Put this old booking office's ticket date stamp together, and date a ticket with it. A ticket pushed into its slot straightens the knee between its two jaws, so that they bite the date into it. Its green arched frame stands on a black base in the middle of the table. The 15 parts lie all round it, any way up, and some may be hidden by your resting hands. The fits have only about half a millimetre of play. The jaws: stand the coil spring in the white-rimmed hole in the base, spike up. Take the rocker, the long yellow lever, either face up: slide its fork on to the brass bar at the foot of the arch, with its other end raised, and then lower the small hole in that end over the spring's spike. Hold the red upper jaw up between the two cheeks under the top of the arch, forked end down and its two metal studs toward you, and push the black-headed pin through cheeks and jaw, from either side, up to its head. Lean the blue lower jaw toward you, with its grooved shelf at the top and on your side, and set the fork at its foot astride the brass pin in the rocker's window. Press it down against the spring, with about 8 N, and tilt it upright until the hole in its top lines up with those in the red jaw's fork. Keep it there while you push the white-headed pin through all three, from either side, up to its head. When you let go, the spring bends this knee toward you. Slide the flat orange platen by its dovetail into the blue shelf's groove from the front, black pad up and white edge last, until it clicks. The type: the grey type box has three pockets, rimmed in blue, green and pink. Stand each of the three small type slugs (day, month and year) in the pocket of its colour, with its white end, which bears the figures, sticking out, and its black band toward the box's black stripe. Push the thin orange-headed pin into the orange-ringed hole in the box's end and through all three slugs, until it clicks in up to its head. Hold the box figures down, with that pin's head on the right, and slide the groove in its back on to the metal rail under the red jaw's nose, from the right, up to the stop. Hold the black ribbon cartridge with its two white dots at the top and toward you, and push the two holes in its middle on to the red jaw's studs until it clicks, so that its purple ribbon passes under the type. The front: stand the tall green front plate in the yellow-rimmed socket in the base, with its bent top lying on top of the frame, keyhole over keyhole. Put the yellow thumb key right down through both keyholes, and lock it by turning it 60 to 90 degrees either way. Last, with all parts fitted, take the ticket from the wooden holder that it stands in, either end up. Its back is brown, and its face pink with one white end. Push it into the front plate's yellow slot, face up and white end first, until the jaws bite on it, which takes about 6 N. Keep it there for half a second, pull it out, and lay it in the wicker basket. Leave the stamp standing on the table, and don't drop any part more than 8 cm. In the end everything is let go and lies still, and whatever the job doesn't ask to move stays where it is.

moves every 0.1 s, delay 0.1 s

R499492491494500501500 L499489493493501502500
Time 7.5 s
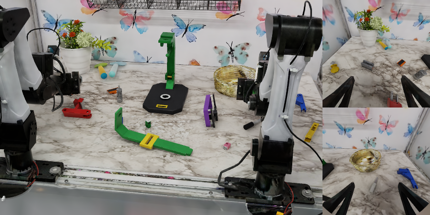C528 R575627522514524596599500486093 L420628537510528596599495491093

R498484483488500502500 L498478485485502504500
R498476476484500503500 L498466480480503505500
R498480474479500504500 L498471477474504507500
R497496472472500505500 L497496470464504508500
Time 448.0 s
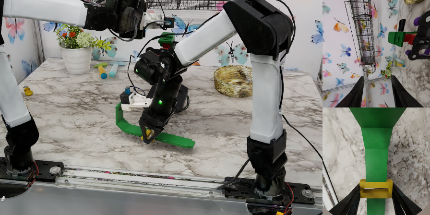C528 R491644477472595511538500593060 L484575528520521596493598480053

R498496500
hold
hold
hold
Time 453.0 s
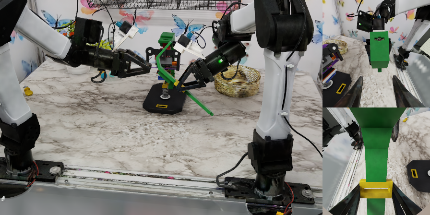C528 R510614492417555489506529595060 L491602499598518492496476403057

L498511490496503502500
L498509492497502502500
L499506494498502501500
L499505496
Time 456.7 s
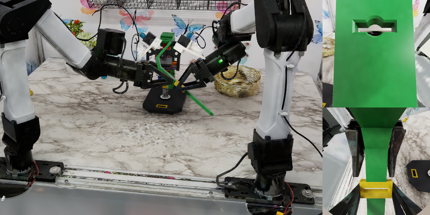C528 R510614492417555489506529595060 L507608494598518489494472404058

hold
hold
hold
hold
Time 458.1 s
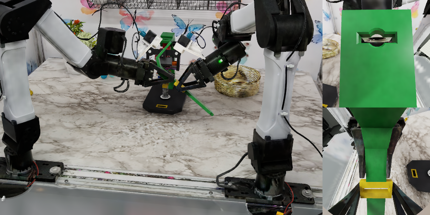C528 R510614492417555489506529596068 L507608494598518489495473404036

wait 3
R504498500
R508496501
R512493501
R514493500
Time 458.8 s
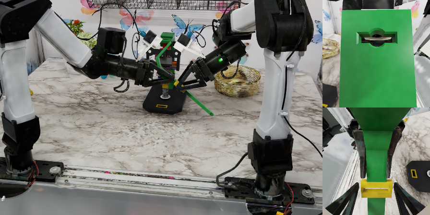C528 R510613493417555489506528596074 L507608494598518490495473404036

R514495499
R510497497
R509498497
R509497497
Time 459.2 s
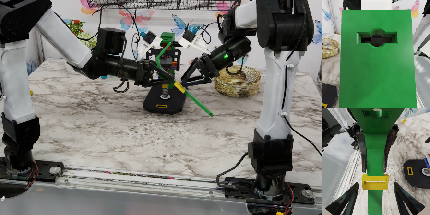C528 R513611494417555489506528596074 L507608494598518490495473404036

R510497498
R511496498
R510497497
R507499497
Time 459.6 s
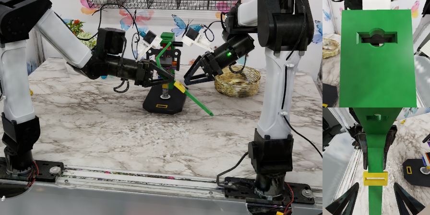C528 R515610494417555489506528596074 L507608494598518490495473404036

R504500497
R503501497
R503501498
R503501498
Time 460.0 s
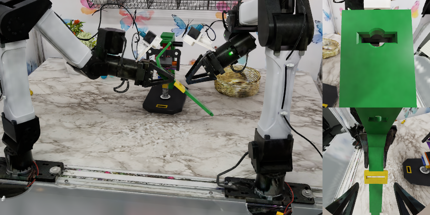C528 R516609494417555489506528596074 L507608494598518490495473404036

R502501498
R502501499
hold
hold
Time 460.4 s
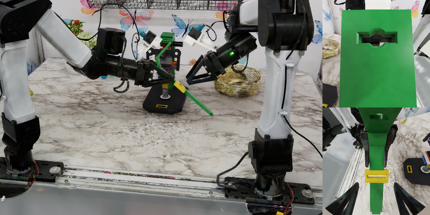C528 R517609493417555488506529596074 L507608494598518490495473404036

hold
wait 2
R504492496 L499498502499497503490
R508485491 L499496504498493505490
R511478479500501500500 L498494507496489509490
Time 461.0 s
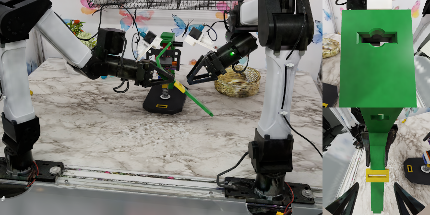C528 R517609493417554488506530595074 L507609495598519491496472404036

R513474468 L497488510496485510490
R510476467 L498487511497486509490
R505489459 L498487515497485510490
R501504454497498499500 L497490516496484511490
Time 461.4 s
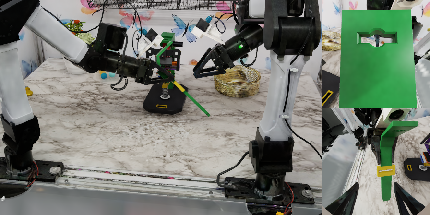C528 R521601487417554491507527596074 L506608496596528501510469405036

R499509458496498499500 L497491514496486510490
R494513461 L496489515496485510490
R489518464 L495489516496483511490
R487518470 L495488514497485509490
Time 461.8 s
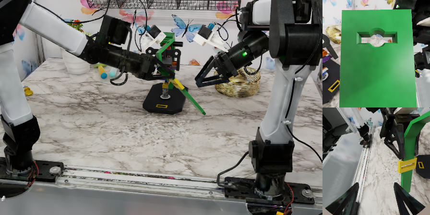C528 R521604474417554488506530595074 L506608500591539513526467409036

R484513484 L494488516497484511490
R482511496503502500500 L492489518496482512490
R483509501 L492488521496479514490
R485505505502503501500 L491491521495478515490
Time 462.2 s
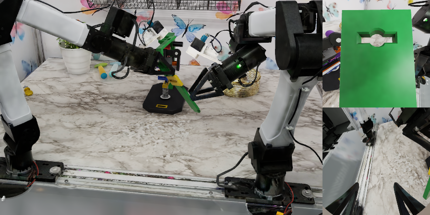C528 R516609467418555486504530595074 L505606504584549524543468416036

R491501507502503501500 L489496522494477516490
R494501504 L487503523493477517490
R497502501 L486507523492476518490
R497502499 L485508522492476519490
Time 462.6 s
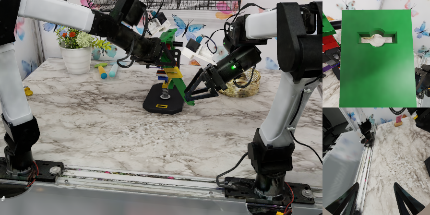C528 R514609469417555488506529595074 L504603510570561537563471428036

R498502498 L485505521493476519490
R498502498 L484504520493476518490
R498500498 L483505519493476518490
L482506518493476519490
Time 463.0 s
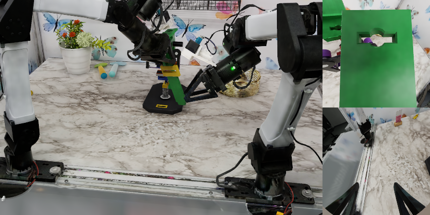C528 R514610469417555489507530595074 L504604516551573545580478445036

L482506516493477519490
L481506513494479518490
L480505509495482516490
L480505507496484515490
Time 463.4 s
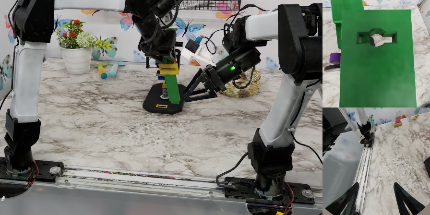C528 R513609469417555489507529596074 L503605522532581549592487463036

L482504506496485515490
L483503507497488513490
L483502507497490511490
L482502504498492509490
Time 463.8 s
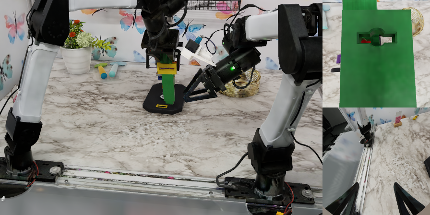C528 R513609469417555489507529596074 L502606525519585549596494474036

L484500503499494507490
L485500502500496506490
L487499503500497506490
L488499503500497505490
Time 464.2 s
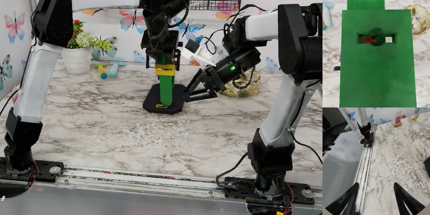C528 R513609469417555489507529596074 L501607525515586548597496477036

L488499503500497505490
L491499502500498504490
L493500502500498503490
L496500502
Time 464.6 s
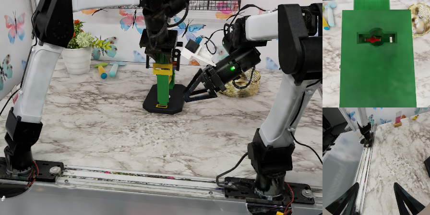C528 R513609469417555489507529596074 L500606525512587548598499478036

L497501501
hold
hold
hold
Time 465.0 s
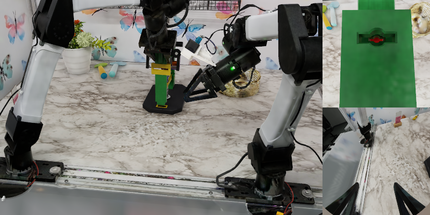C528 R513609469417555489507529596074 L499606525510587548598500480036

hold
L501500502
L501500503
L501500505
L502500505
L503500505
L504500504
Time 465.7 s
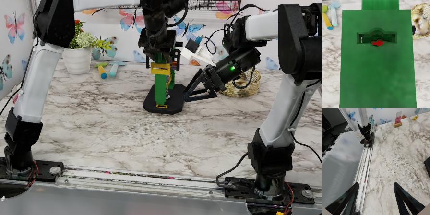C528 R513609469417555489507529596074 L498607526509587549598500481036

L504500504
L504500504
L503501503
L503502501
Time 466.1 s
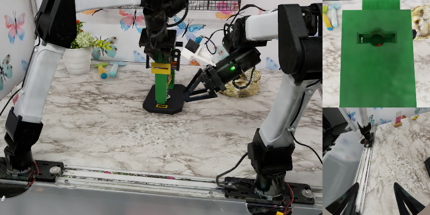C528 R513609469417555489507529596074 L498607528509587549598500482036

L503502500
L503503500
L503503500
L503504499
L503505499
L503506499
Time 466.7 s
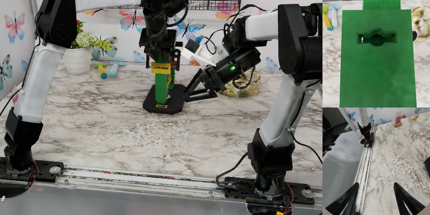C528 R513609469417555489507529596074 L499607528509587549598500482036

L502506499
L502506499
L502506499
L502506498
